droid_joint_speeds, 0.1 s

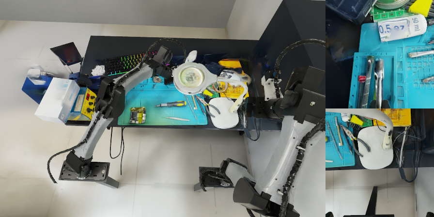R joints -22 63 91 -92 -9 -19, 190 -358 298, 46 -1 -89, -2 -100 0, 93. L joints -34 149 134 -38 26 46, 484 -106 56, 20 -66 -72, -98 -9 -19, 8. Camera -118 -35 849, 47 1 -88, 4 -100 1

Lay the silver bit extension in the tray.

[0.00, 0.00, 0.00, 0.00, 0.00, 0.00, 0.00, 0.00, 0.21, 0.30, -0.12, 0.02, -0.01, 0.96]
